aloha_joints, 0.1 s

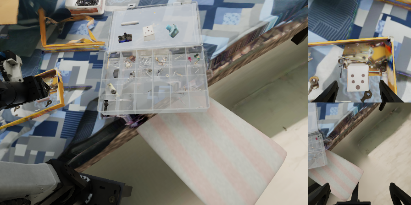R joints -12 77 98 -83 -6 -10, 278 -273 325, 47 0 -88, -1 -100 -1, 93. L joints 49 88 40 -13 10 18, 240 461 49, 44 24 -86, 48 -88 1, 67. Camera 54 -6 559, 37 17 -91, 20 -97 -10
[0.862, 1.530, 0.691, -0.233, 0.182, 0.308, 0.72, -0.206, 1.347, 1.715, -1.456, -0.099, -0.177, 1.00]

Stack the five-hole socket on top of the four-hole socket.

[0.857, 1.556, 0.683, -0.197, 0.175, 0.297, 0.62, -0.206, 1.347, 1.715, -1.456, -0.099, -0.177, 1.00]
